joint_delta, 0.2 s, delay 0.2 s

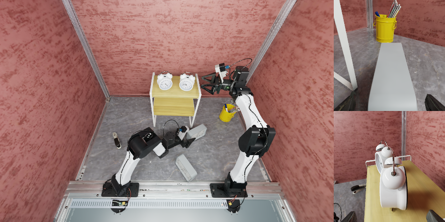R joints -2 110 112 -12 -79 -7, 464 -148 410, 21 98 -5, 98 -21 -5, 76. L joints -47 125 48 72 13 -3, 320 -110 77, 48 -87 -10, -87 -49 8, 79. Camera -138 66 881, 64 -2 -77, 0 -100 2

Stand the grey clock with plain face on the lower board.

R501491506494511490501 L496512519491496500459
